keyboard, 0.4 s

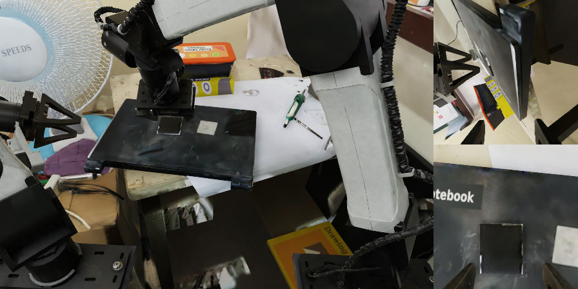R -87 378 510, 4 91 41, 100 -3 -3, 64. L -286 381 471, 86 42 28, -48 86 18, 47. Camera 439, 2 67 74, 100 -3 0

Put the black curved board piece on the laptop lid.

-
